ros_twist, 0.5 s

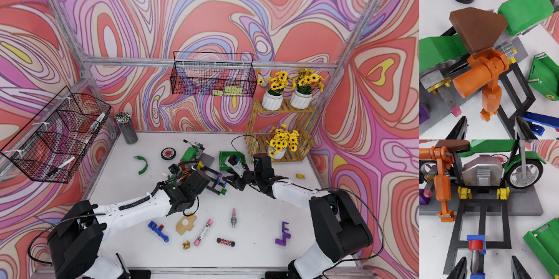R 371 -78 115, 41 77 -49, 88 -47 1, 42. L 324 75 126, 74 -3 -67, 40 -78 48, 45. Camera -90 15 818, 70 -1 -72, 0 -100 2

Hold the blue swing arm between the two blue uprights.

right_twist: {linear: {x: 0.001, y: -0.001, z: -0.001}, angular: {x: 0.00, y: 0.00, z: 0.00}}
right_gripper: {position: 0.042}
left_twist: {linear: {x: 0.000, y: 0.000, z: 0.000}, angular: {x: 0.00, y: 0.00, z: 0.00}}
left_gripper: {position: 0.047}
